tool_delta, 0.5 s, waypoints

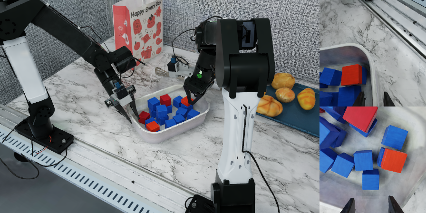R 113 560 718, -17 98 12, 55 -1 84, 40. L -81 587 647, 53 62 -57, -84 28 -47, 25. Camera 658, 0 64 77, 100 0 0

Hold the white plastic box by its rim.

R500500500500500500499 L494500504500500499499
